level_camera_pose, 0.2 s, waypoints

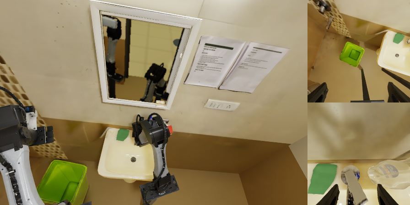R 63 1032 611, 4 67 74, 100 -2 -4, 60. L -372 659 320, -16 86 48, 96 2 29, 93. Camera 1177, 12 75 65, 99 -16 0
R516758403504567574600498496060 L407665330484586548596502529093

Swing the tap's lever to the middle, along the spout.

R515760403502569573600499498061
